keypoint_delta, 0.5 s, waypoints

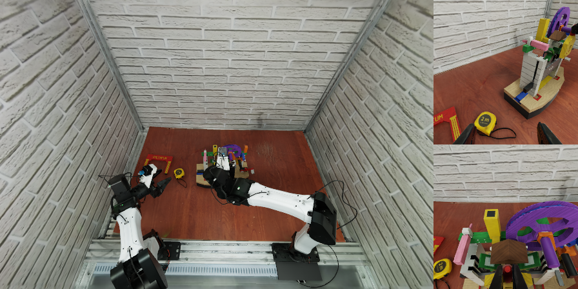R 27 659 423, -6 36 93, 100 2 6, 10. L -227 706 375, 64 22 74, 76 -2 -65, 61. Camera 915, 1 79 62, 100 -2 0

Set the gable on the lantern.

R500502502511501501490500500 L500500500497500503504500497
